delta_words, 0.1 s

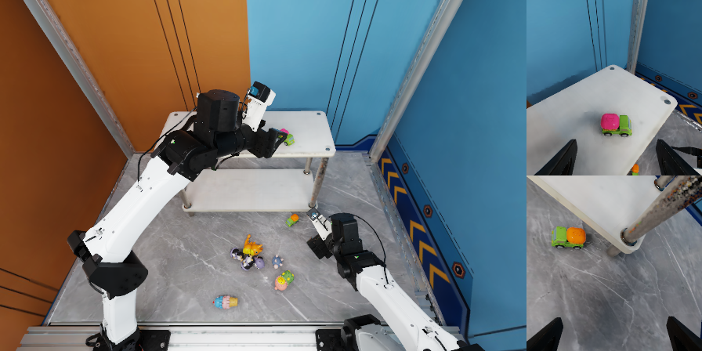R 200 707 355, -5 69 73, 78 -43 46, 96. L 20 377 465, 67 34 66, 71 -2 -71, 73. Camera 796, 0 77 64, 100 1 0

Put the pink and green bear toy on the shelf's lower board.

R left 29 up 1 near 29 tipnear 8 ccw 15 tipright 10 close 1 L left 4 near 4 tipnear 1 tipleft 1 open 1
